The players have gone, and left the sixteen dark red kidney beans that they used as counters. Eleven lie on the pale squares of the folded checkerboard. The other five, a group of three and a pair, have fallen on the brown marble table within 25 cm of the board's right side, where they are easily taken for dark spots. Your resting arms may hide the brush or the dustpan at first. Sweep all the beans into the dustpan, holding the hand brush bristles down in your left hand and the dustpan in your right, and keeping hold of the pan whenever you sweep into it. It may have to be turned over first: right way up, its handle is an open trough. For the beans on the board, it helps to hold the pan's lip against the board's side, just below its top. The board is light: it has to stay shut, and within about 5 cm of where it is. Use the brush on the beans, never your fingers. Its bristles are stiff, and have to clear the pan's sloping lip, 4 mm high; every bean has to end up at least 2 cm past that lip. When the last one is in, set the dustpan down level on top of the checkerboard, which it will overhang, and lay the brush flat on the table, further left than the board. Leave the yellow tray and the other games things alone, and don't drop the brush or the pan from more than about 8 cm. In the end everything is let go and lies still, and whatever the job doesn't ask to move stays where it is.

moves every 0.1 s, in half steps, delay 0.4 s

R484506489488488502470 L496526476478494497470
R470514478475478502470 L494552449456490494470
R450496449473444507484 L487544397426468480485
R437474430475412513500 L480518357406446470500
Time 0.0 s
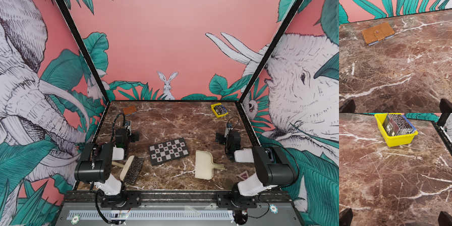C550 R596703375517547587598487488095 L434700378497544590599511498095

R447458402478396518500 L484472343401430461500
R447458383480384521500 L490456329395422455500
R447456372482384523500 L497454318384418450500
R449450365483386525500 L504440313381416447500
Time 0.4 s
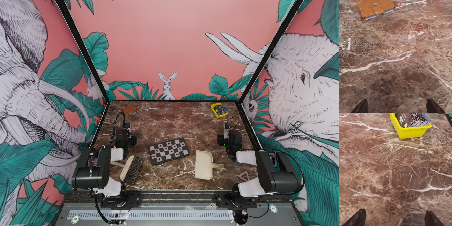C550 R593702371504555584599488502066 L433705369495562578600505503066

R454438368485392524500 L504424322384414443500
R460428372487396523500 L507426329384416441500
R476434390486406521500 L504444351396426446500
R493432408487414517500 L504458372409438454500
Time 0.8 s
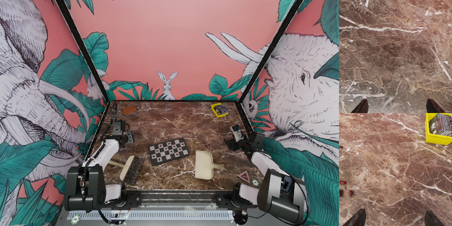C550 R596693359468560574589493545065 L432695357491587549594492532066

R503446440492438513500 L501472413437458468500
R504462467497460511500 L496478451462472481500
R486480469494476513500 L501484466477486489500
R477490470490488514500 L507488470482492491500
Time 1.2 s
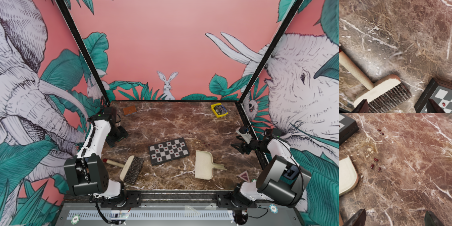C550 R599685349443564552564496576065 L429683344504600509572491568066

R478492471486494515500 L509490470483494493500
R479494473486498515500 L510490472485496494500
R482494477486498515500 L508490472485496494500
R482494477486500515500 L508490472485496494500
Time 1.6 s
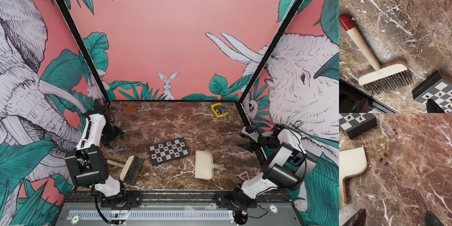C550 R603680348435563542548491588065 L427681340512599496562496578066

R483494480485500513500 L506492475488496496500
R486494484487500513500 L505496477489498497500
R487494487490500509500 L505496484491498499500
R491496490494500506500 L503498491
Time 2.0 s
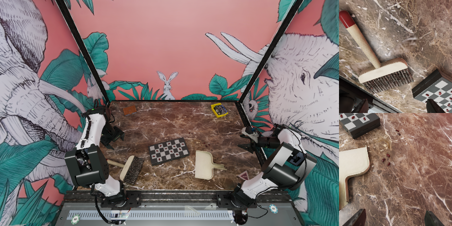C550 R603680347433563540546492589065 L427681340513599494561497579066

R494496496
R497498499
hold
hold
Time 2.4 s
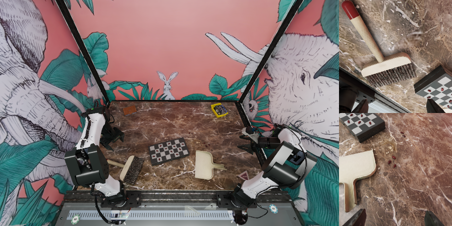C550 R601680345431562537546499589065 L428680337515598490560500580066

hold
R499512498502498493490 L495514510507494502488
R498526494504494486490 L492526520513488502488
R484550482502488480495 L491554511516480503494
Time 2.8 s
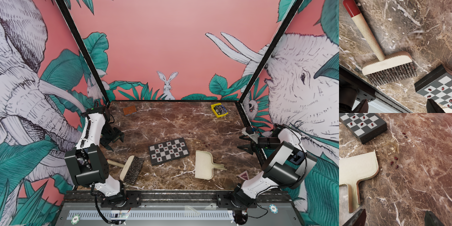C550 R601679344430562536546500589065 L428680336515598489559500580066

R474568471502484474500 L490574501516472503500
R472562473502484474500 L491564499518474503500
R472560473502484474500 L491560499518474504500
R470562474502484474500 L492562494518474504500
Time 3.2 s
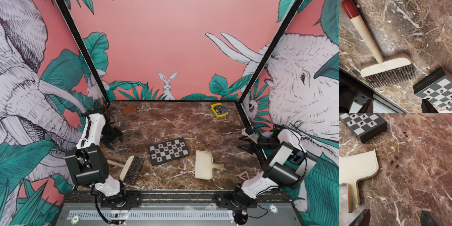C550 R600681344430562535545500589056 L427683337515598490557500582055

R465566470499484477500 L493568485514472504500
R462566466499484477500 L494570481511474503500
R462566468499484477500 L492568484511476503500
R462564468499486477500 L494568481511478501500
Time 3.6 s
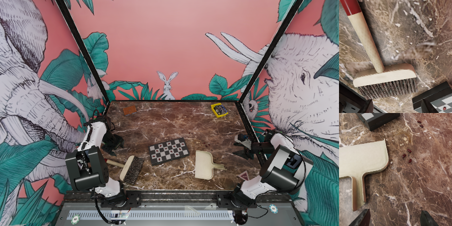C550 R594690338433568529537498593056 L427694333515599493547499588055

R463568472499486479500 L496564487509482501500
R467566477500490481500 L497558492509486501500
R474558485501492485500 L498548501509492503500
R482552496504496486500 L502542499507494502500
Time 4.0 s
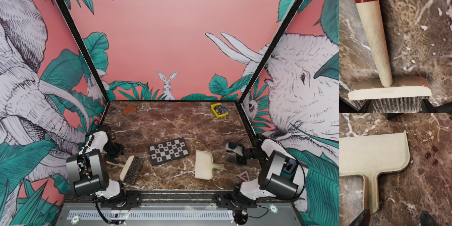C550 R586699331435574519527498596056 L427706326516599494535500594055

R489546504505498490500 L506536498504496501500
R491542505505500490500 L509534497
R496532508506500492500 L508526497
R496530508504500494500 L509518497502498499500
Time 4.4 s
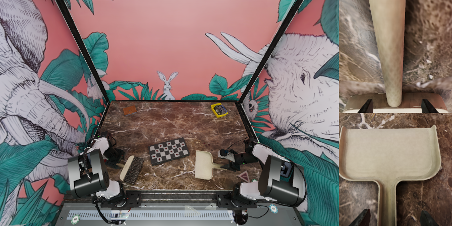C550 R578708325438578512519500598056 L427714323516599495529500596055

R497528505 L513514496
R494530502 L516512492499500498500
R494528502501500496500 L517512488
R496524499499500496500 L514508491
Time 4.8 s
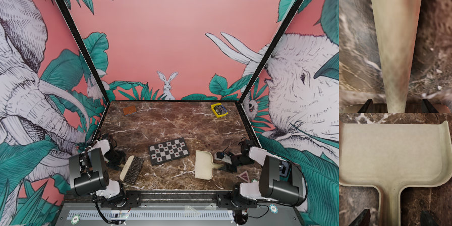C550 R576713324440579512517499598056 L427718322516599496527500596055

R496522495497500497500 L513508489499502498500
R498518494 L510506492
R498516494 L508506493
R499512498 L508506493
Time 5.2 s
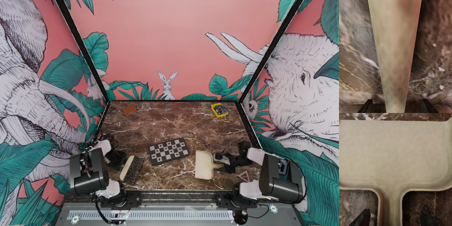C550 R575716324440579511517499599056 L429718322516599495527500596055

R499512498 L508506493
R499512498 L505504496
R501512497
R502508499
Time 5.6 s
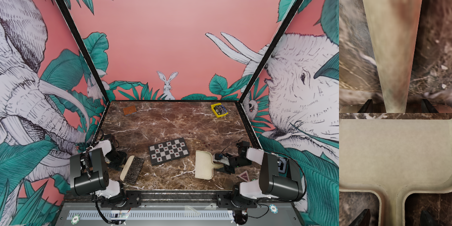C550 R574717323439579510517500599056 L430719322517598495527501596055

R503506501
hold
hold
hold
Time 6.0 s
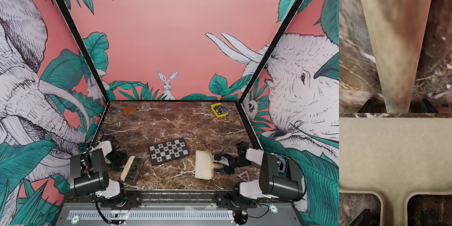C550 R574718323440579510517500599056 L430719321517598495527501596055

hold
hold
R500498500498500501460 L501502497500500500460
R500498500498500501460 L501502497500500500460
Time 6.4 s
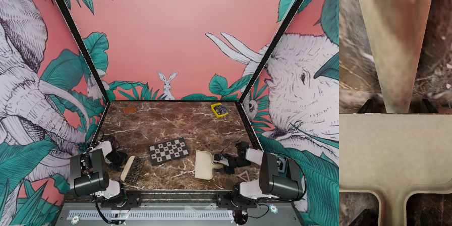C550 R575718323441580510517500599056 L430719321517598495527500596055

R500500500500500500463 L499500496498500501465
R501498502500500500475 L497502497499500503480
R501498502500500500475 L497502497499500503481
R501498502500500500475 L497502499499500503481
L499500498
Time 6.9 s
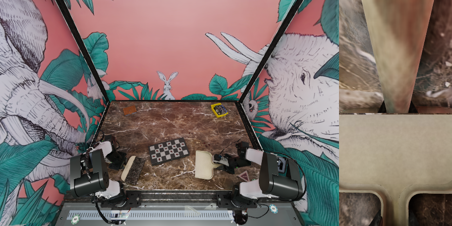C550 R574718323441580510517500599025 L431719321518598496527499596020

L499500498
R497496491494500502490 L502498487494500500490
R494494481491500503490 L505496477491500497490
R493466473485500505490 L510466467485504494490
R491440467483500506490 L517436455480506492490
R494414489488494502490 L526386470500526487490
R497402511496490501490 L533348498524544484490
R496414539499484498490 L546322525560572482490
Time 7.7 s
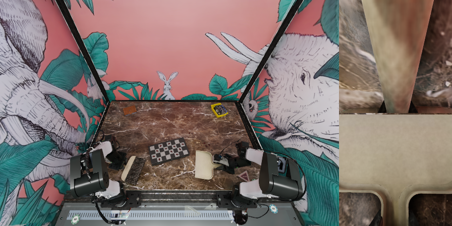C550 R574718322440580509517502599025 L431719321518598495527500596020

R495428554501478497490 L564316536580590480490
R488448567499472498490 L574332539592602480490
R485462576499470498490 L576346545599608482490
R478478579501470497490 L574370545603608485490
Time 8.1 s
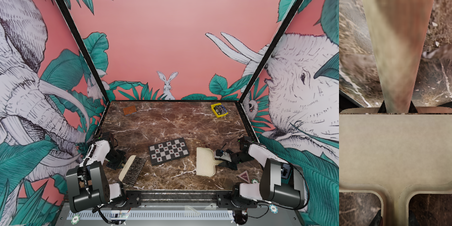C550 R575706325441581506515503599025 L434704319520598498539494592020

R474490580501468497490 L573380550609610487490
R468502576501468497490 L571398548615606490490
R464510575501470496490 L568406547621606492490
R460512564501472497490 L565426544624604493490
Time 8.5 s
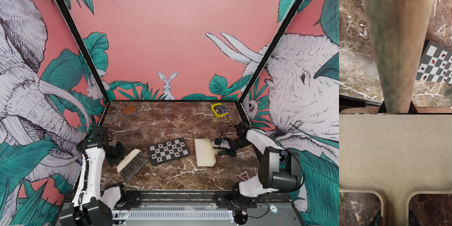C550 R573698339443582500501501600025 L443681324533590528573457553020

R459512556499474498490 L563444538624604493490
R468508542500478500490 L562458534622602493490
R473506532500482500490 L561466531621600492490
R483500518500488500490 L561472526619598490490
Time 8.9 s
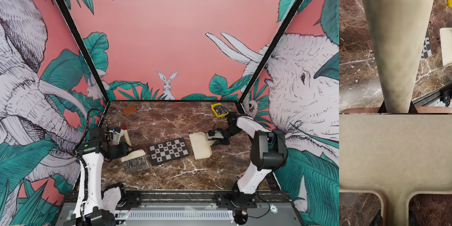C550 R568699354446584491485501599025 L452671328557571542580441491020

R487498511498492501490 L561476520616596487490
R492496503499494503490 L558476523604586485490
R497496497 L552474529594576484490
R498494494 L544474543576554488490
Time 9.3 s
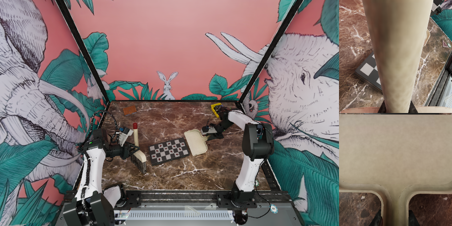C550 R562702363448584487475500597025 L461672331579550535558455432020

R498494494 L537482547558536489490
R498494494 L533492542537516492490
R499494496 L529498543525506494490
R497494497 L526500534517500494490
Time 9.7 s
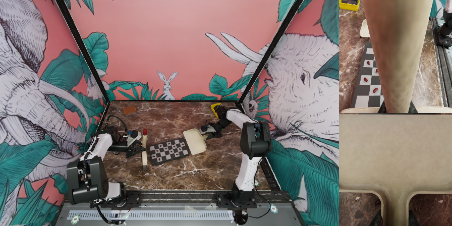C550 R561702365449585486473500596025 L469676333592538510518484403020

R497494499 L526504521509498495490
R497496499 L520498510504498494490
L515490508504500494490
L508480510508500493490
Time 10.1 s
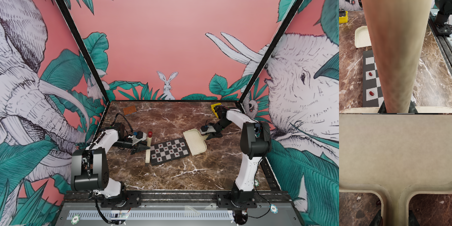C550 R561702364449584485472500596025 L474679337592538504505499400020

L503480509508500493490
L503480509508500493490
L503480509508500493490
L503480509508500493490
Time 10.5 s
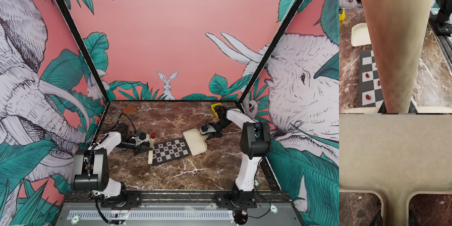C550 R561702364449584484471500596025 L477682336592538503504497400020

L503480509508500493490
L503480508506500494490
L503480508506500494490
L503480508506500494490
L503482508506498494490
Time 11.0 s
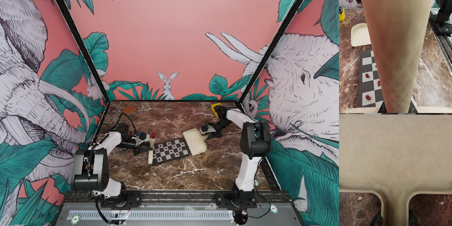C550 R561701364448584484472500596025 L477682336592538503504497400020

L501484508505498496490
L500488506
L499494504
hold
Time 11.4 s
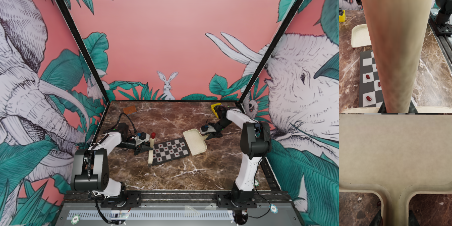C550 R561701364448584484472500596025 L478682337593537503504498400020

hold
hold
R499504504
R496508508
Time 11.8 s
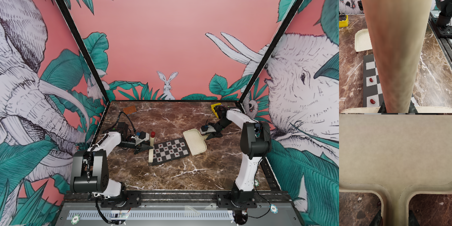C550 R561701364448584484472500596025 L478680337593536504504500400020

R492516513
R489520516
R489518516
R488518515502498499490
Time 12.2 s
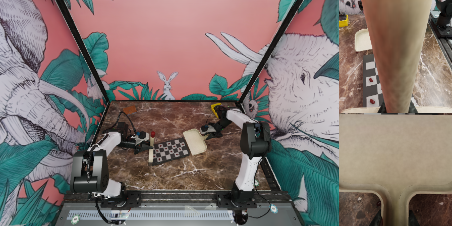C550 R561701364448584484472500596025 L478680337593536504505500400020

R490516514
R492518513
R494518508
R495518504
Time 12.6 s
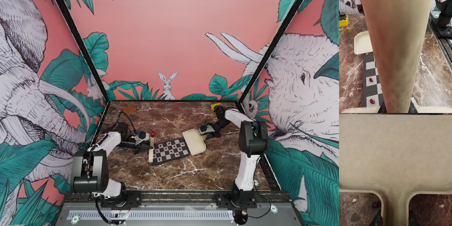C550 R560704366448584483471501596025 L478680337593536504505500400020

R496514501
R496514495499500498490
R497514492
R497514492
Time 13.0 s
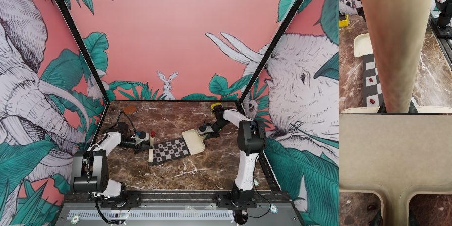C550 R560707367448584483471501596025 L478680337593536504505500400020

R497514492
R497514492
R497514492
R499512492
R500510494
R505508496
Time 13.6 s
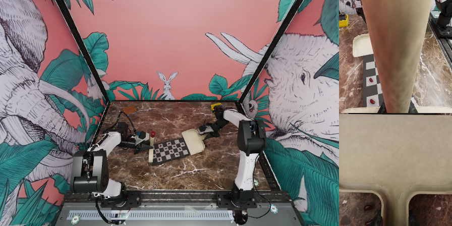C550 R559707368448584484471500596025 L478680337593536504505500400020

R505508496
R508506497
R508506497
R508506497
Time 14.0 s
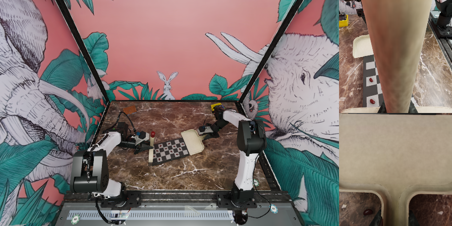C550 R558708367446583484471500596025 L478680337593536504505500400020

R506506498
R506506498
R506504498
R506504498
R506504498
R506504498
R506504498
R506504498
R504502499
R504502499
R504502499
R504502499
R504502499
R504502499 L498510501503502501490
R504502501 L496520501503502503490
L493540504502502506490
L488558508498500507490
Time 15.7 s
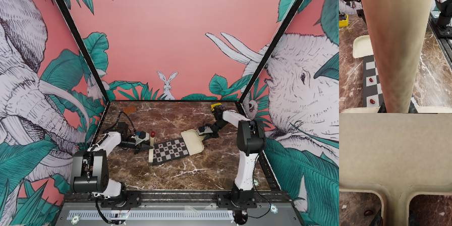C550 R558708367447583483471501596025 L478680337593536504505500400020

L497556522497494505490
L506546536498488501490
L525522549506482494490
L537506561511476490490
L535508554513478494490
